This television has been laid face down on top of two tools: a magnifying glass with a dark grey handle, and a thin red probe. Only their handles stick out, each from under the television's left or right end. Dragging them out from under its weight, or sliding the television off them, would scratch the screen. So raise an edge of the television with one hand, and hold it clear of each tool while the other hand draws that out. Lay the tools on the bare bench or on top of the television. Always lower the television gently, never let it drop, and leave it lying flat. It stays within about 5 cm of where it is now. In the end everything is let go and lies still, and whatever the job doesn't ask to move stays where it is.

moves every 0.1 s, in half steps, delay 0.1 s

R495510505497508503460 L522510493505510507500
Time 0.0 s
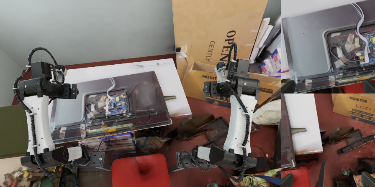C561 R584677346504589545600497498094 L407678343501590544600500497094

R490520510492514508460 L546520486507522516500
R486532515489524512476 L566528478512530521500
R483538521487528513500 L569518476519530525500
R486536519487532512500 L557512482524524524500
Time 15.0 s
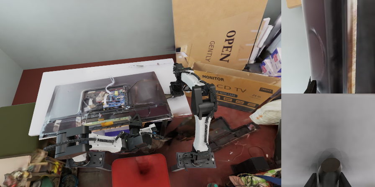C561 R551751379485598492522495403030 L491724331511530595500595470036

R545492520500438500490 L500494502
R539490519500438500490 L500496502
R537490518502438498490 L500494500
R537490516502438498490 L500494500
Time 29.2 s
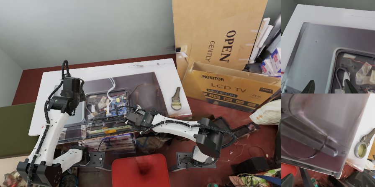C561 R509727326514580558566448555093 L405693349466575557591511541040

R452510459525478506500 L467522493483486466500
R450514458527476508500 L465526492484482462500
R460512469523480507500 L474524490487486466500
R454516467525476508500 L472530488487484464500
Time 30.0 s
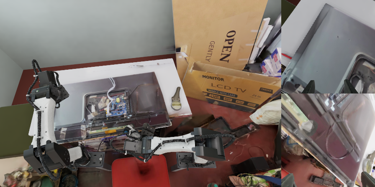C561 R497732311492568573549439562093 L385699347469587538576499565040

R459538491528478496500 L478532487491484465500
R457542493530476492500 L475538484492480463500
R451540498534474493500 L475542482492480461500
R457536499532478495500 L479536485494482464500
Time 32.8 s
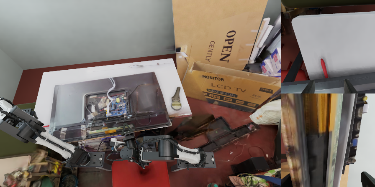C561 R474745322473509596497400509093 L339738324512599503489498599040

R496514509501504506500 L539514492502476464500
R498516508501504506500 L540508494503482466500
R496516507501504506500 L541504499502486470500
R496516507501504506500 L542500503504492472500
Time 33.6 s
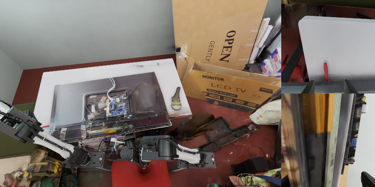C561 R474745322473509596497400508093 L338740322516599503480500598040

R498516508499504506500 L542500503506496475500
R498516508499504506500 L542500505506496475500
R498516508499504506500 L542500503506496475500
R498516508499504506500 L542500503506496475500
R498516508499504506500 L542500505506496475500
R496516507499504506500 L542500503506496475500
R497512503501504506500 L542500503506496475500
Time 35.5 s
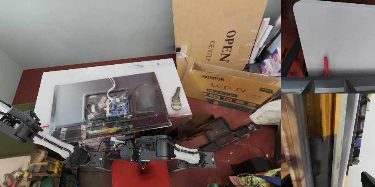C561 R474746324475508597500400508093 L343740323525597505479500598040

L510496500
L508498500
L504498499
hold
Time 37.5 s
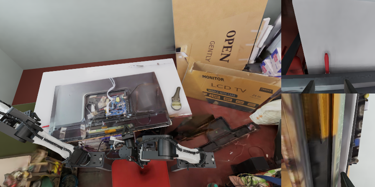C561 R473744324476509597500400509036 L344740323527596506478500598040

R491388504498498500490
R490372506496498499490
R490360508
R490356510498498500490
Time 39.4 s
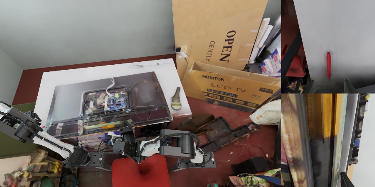C561 R473732326476521595496402521036 L347742321531595504478503597040

R496436501509500504490 L502544511505498507500
R496450501507500504490 L490540518506498511500
R498462502505500503490 L485536521507500514500
R498464500505500505490 L486532519505500513500
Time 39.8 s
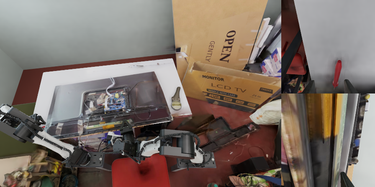C561 R473732326476521595496402521036 L349748320532595504476504597040

R498474500505500505490 L486530517506500511500
R498480500 L484526519506500511500
R500486500503500505490 L484526517504500509500
R498492498 L486526517504502509500
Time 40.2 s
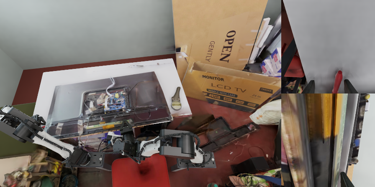C561 R473732326476521595496402521036 L349751320530595505475503597040

R498492498 L488526516505502507500
R500498498 L491528514503502507500
R500502500501500504490 L491532514503502505500
R500504498 L491534514503502505500
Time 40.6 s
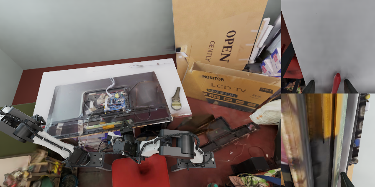C561 R473732326476521595496402521036 L349751321529595505475502597040

L491534514503502505500
L491534514503502505500
L491534514503502505460
L491534514503502505460
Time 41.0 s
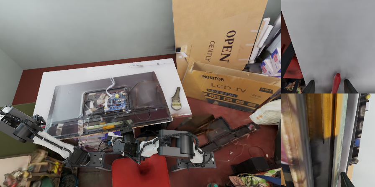C561 R473733326476521595496402520036 L349751320530595505475503597018

L491534514503502507483
L491534514503502507493
L491534514503502507493
L491534514503502507493
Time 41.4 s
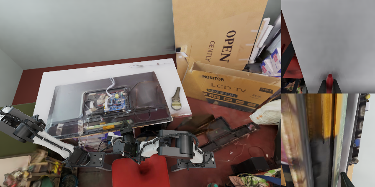C561 R473733326476521595497402520036 L349751321530595505475502597008

L491534514503502507493
L491534514503502507493
R500496500 L491534514503504507493
R500496500 L491534514503504507493
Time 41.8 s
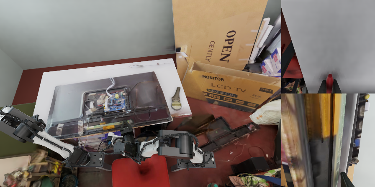C561 R473733325475521595497402521036 L349751321530595505475502597008

R500496500 L491534514503504507493
R500496502 L491534514503504507493
R500496500 L491534514503504507493
R500496502 L491534514503504507493
R500496500 L491522514503504507493
R500496500 L491510514503504507493
R500496500 L480494508503496507493
R500496502 L469476501503490507493
R500496500 L454476494503476507493
R500496500 L443478490503464505493
R500496502 L448488487502454502493
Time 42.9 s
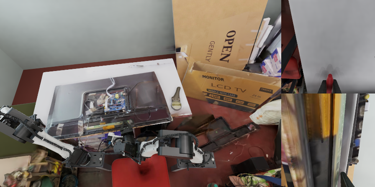C561 R473733325475521595497402521036 L344749320526596509467500594008

R500496502 L455496488500450500493
R500496500 L466502499498450498493
R500496500 L464506506500448500493
R500496500 L462506514500448500493
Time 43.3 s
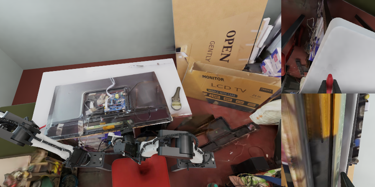C561 R473733325475521595497402521036 L339747317524596514444502583008

R500496502 L461510518502446502493
R500496500 L458510524501444504493
R500496500 L455512529503444507493
R500496500 L455512535503444507493
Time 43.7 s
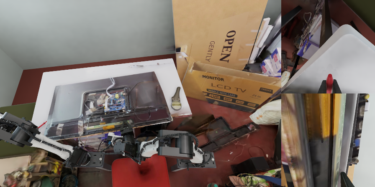C561 R473733325475521595497402521036 L337747319522596518425505566008

R500496502 L458510540502444509493
R500496500 L464514543502446509493
R500496500 L468518544502452509493
R500496502 L474518543504460509493
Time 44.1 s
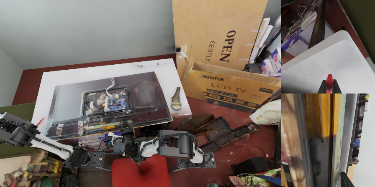C561 R473733325475521595497402521036 L333748321516596522410505543008

R500496502 L476518542504472509493
R500496502 L479518538504478509493
R500496500 L478518534504484509493
R500496500 L483518531504488509493
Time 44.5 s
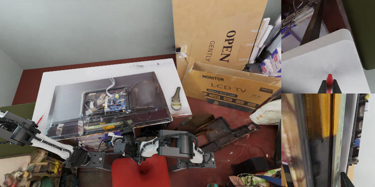C561 R473733325475521595497402521036 L332750324512596523405505531008

R500496500 L486520528504494509493
R500496500 L489524524505496507493
R500496502 L487520524505500507493
R500496502 L487516524505502507493
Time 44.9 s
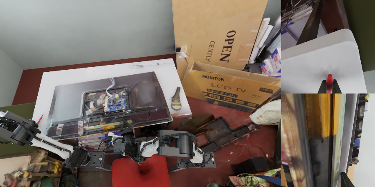C561 R473733325475521595497402521036 L332751325511596524404504527008

R500496500 L487516522503502507493
R500496502 L489516522503502507493
R500496500 L489516520503502507493
R500496500 L489516520503502507493
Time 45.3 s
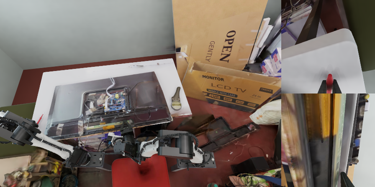C561 R473733325475521595497402521036 L331751325511596525404504526008

R500496502 L489516520503504507493
R500496502 L489516520503504507493
R500496502 L489516520503504507493
R500496500 L489516520503504507493
R500496500 L489516520503504507493
R500496500 L489516520503504507493
R500496502 L492516517
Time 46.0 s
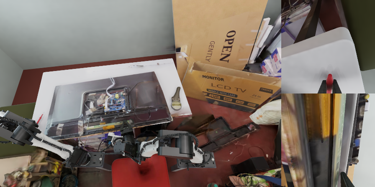C561 R473733325475521595497402521036 L331751327509596525404502527008

R500496502 L496514509
R500496500 L497510503
R500496500 L500510502
R500496502 L500510500
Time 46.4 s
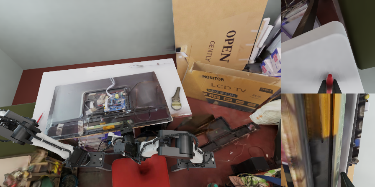C561 R473733325475521595497402521036 L330752328508596526404501528008

R500496500 L500508500
R500496500 L500510500
R500496500 L500510500
R500496500 L500510500
R500496502 L500510500
R500496500 L500510500
R500496500 L500510500
R500502498504500501490 L500508500498500500533
R501510496 L502508500498500500533
R502528490512500503490 L504508499498500498523
R505544487520502502490 L511510494495500495500
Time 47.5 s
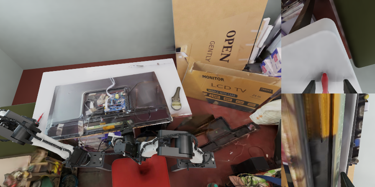C561 R473735325474520595498402520036 L328752329506596528404498528040

R505550487522502503490 L512510492495500495500
R507546487520502502490 L512510492495500495500
R506534491514502501490 L512502492495500495500
R506526493508502500490 L512494492495500495500
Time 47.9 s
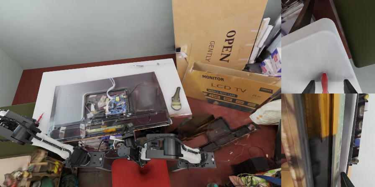C561 R473743324474511596500401511036 L328752329506596528404498528040

R505524495 L512472492495500495500
R505528495 L512450492495500495500
R506534493 L512428492495500495500
R506538493 L508410493
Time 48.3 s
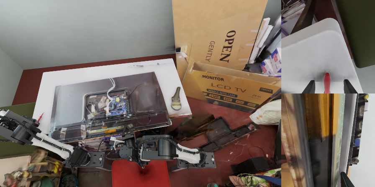C561 R473746323474509596500400509036 L330751329508596527404500528040

R505536495 L503414495
R505536495 L508412493
R505536495 L508412492
R505538495 L506408493
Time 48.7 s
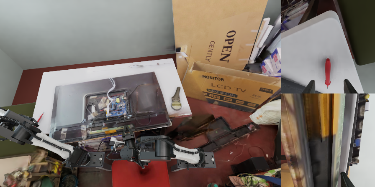C561 R473747323475508596501400508036 L330746329510596526404503528040

R505538495 L503410495
R505540495 L505416495
R505542495 L506422493499500504540
R505544495 L506424493499500504540
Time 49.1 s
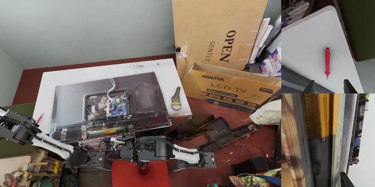C561 R473747323475507597501400507036 L329741329510596526404503528058

R505546495 L506424493499500504536
R505548495 L506422493501500504516
R505548495 L506428493501500504508
R505548495 L506434493
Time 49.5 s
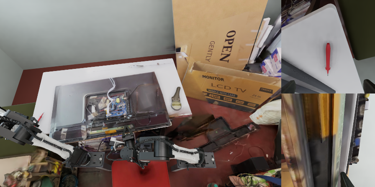C561 R474747323476506597501400507036 L329739329511596525404504528093

R503548495 L506438493
R503548495 L504440493501500506500
R505548495495496497490 L503440495501500506500
R505548495495494497490 L503440495501500506500
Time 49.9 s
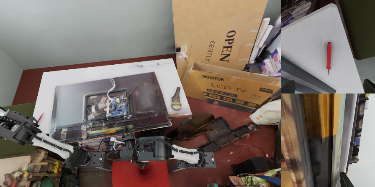C561 R474747323478505597501400506035 L330738329511596525404504528093

R503548495495494497490 L503440495501500506500
R503548495495494497490 L503440495501500506500
R503548495495494497490 L503440495501500506500
R503548495495494497490 L503446495501500506500
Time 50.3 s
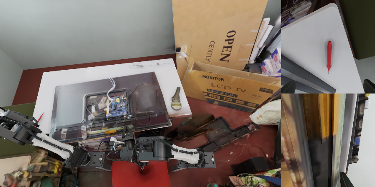C561 R474747323478505597501400505035 L329736329510596526404503528093

R503548495493494496490 L506458493
R503548495493494496490 L506466493
R503548495493494496490 L506466493
R503548495493494496490 L503466495
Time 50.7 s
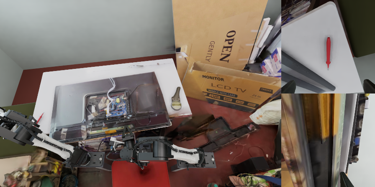C561 R474747323478505597501400505035 L329735329510596526404503528093

R503548495493494496490 L503466495
R503548495493494496490 L503466495
R503546495493494496490 L503466495
R505546495493492496490 L503468495
R505546495493492496490 L503468495
R505546495493492496490 L503470495
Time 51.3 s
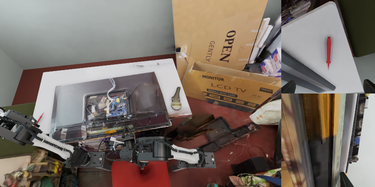C561 R474747323479505598501400505035 L329734329510596526404503528093

R505546495493492496490 L503474495
R505546495493492496490 L503474495
R505544495493492496490 L503476497
R505544495493492496490 L503476497
R505546495493492496490 L503476497
R506540493493492496540 L503476497
R504534493493492496540 L501476496
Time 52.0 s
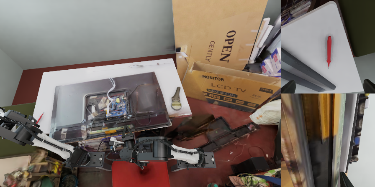C561 R474748323479505598502400505039 L330733329510596526404503528093

R502528490493492494540 L501478496
R503518488496490491523 L501484496
R501510488497490487518 L501486496
R501504486497490487508 L501486496
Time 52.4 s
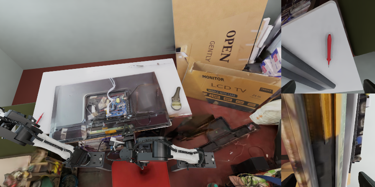C561 R473749323478505597505400507093 L330732329510596526404502528093

R501502476497488487500 L501486496
R501500467496486489500 L500486498
R503494447498480491500 L500486498
R504492435498478491500 L500488498
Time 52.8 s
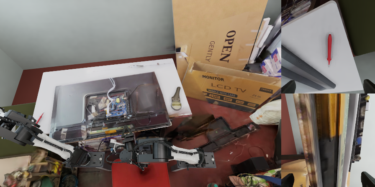C561 R473749319474506596503400507093 L330732329510596526404502528093

R505492448497482493500 L500490498
R504488452499484496500 L500490498
R509490459499486496500 L500490498
R513492460499486494500 L500490498
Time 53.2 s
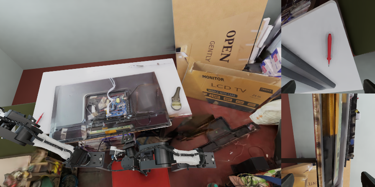C561 R473748311467507594500400507093 L330732329510596526404502528093

R510490461499486496500 L500490498
R511488470498490498500 L500490498
R509488477498492500500 L498492498
R511490480498492498500 L498494498
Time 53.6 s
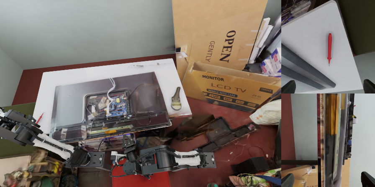C561 R473748306462507592500400508093 L330731329509596526404502528093

R513492480498494498500 L498496498
R513492478499492496500 L500496498
R513492480499494496500 L500496498
R513492487501496494500 L498496498
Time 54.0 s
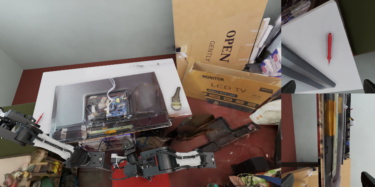C561 R473747303459507591501400508093 L330731329509596526404502528093

R514496493501498494500 L498496498
R515496499502498492500 L500496498
R515496499502498492500 L498496498
R515496499502498492500 L500496498
R515496499501498494500 L500496498
R515496499501498494500 L500496498
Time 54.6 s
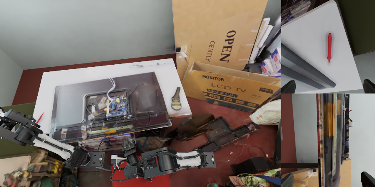C561 R473747302458507591500400508093 L330731329509596526404502528093

R509496498 L498496498
R505494497 L500496498
R505494497 L500496498
R505494497 L498496498
R505494497 L498496498
R505494497
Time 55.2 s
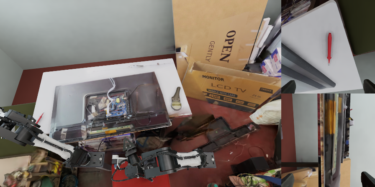C561 R474747302458508590500400508093 L330731329509596526404502528093

R502496498
hold
hold
R502504500
